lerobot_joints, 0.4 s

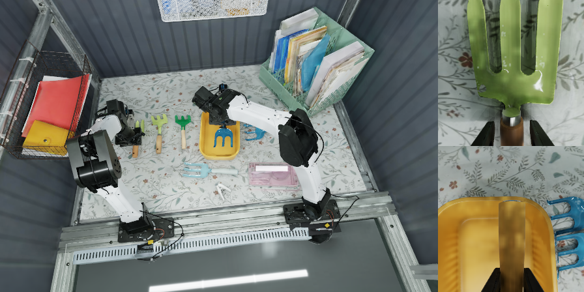R joints 46 121 104 -59 27 51, 377 -26 114, 48 -16 -86, -18 -98 8, 19. L joints 10 105 66 -39 0 10, 359 361 22, 20 1 -98, -1 -100 -1, 34. Camera -163 38 922, 46 -3 -89, -10 -99 -2
{"right_j1.pos": 45.9, "right_j2.pos": 120.8, "right_j3.pos": 104.4, "right_j4.pos": -59.0, "right_j5.pos": 27.4, "right_j6.pos": 51.3, "right_grip.pos": 21, "left_j1.pos": 9.9, "left_j2.pos": 105.3, "left_j3.pos": 65.8, "left_j4.pos": -39.4, "left_j5.pos": 0.4, "left_j6.pos": 10.2, "left_grip.pos": 37}

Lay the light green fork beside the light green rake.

{"right_j1.pos": 45.6, "right_j2.pos": 122.0, "right_j3.pos": 104.2, "right_j4.pos": -60.1, "right_j5.pos": 28.3, "right_j6.pos": 51.9, "right_grip.pos": 0, "left_j1.pos": 9.2, "left_j2.pos": 99.0, "left_j3.pos": 77.2, "left_j4.pos": -55.6, "left_j5.pos": 1.0, "left_j6.pos": 9.2, "left_grip.pos": 38}
